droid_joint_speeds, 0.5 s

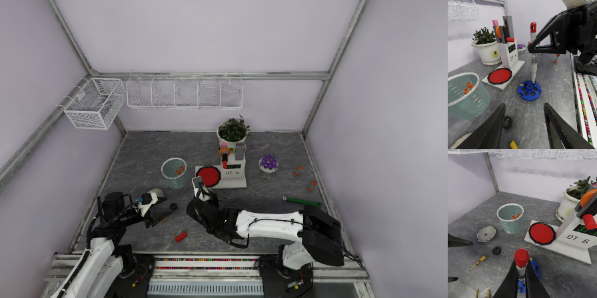R joints 73 83 50 -1 42 26, 227 35 193, 83 39 -40, 41 -91 -4, 11. L joints 4 37 11 -7 62 32, 190 164 149, 43 -86 -26, -90 -44 -4, 57. Camera -132 -64 886, 64 0 -77, 0 -100 0

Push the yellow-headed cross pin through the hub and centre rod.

[0.00, 0.02, -0.06, 0.09, 0.01, 0.01, 1.00, 0.13, 0.00, 0.01, -0.19, 0.09, 0.22, 0.37]
